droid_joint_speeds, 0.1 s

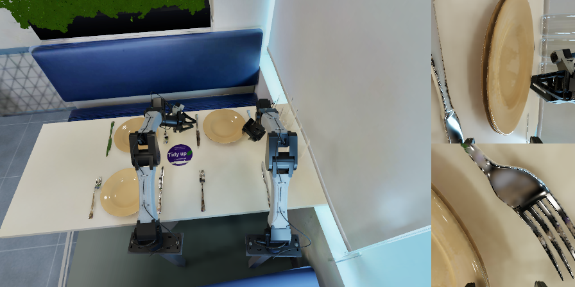R joints 2 135 107 -47 -20 41, 512 -156 29, 24 35 -91, -54 -73 -42, 43. L joints 4 151 129 -50 65 -13, 553 118 68, 19 -89 -41, 0 -42 91, 40. Camera -164 -29 972, 55 3 -83, 2 -100 -2

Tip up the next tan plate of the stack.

[0.06, 0.07, 0.16, -0.11, 0.02, 0.05, 0.54, 0.00, 0.00, 0.00, 0.00, 0.00, 0.00, 0.55]
